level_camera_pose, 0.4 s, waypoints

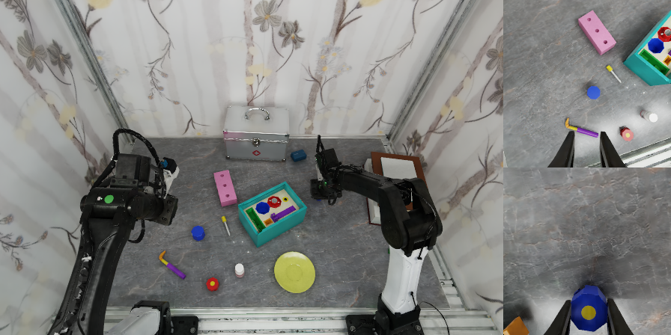R 252 850 564, -1 93 37, 100 0 3, 35. L -211 618 368, 17 85 49, 95 0 -32, 25. Camera 881, 0 78 63, 100 0 0
R563712391499593537600500503035 L447654342517585549595500468025

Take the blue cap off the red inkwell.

R563713392498592538600501504000
